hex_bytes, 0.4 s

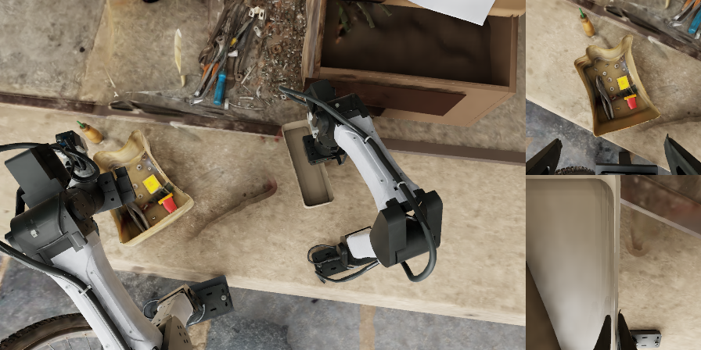R 146 841 293, 0 100 -1, 97 1 23, 4. L -315 662 169, -16 88 44, 95 2 31, 92. Camera 972, 0 96 28, 100 0 0

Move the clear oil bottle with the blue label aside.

678D8E8288027FD5FCFFF800800800800800800000
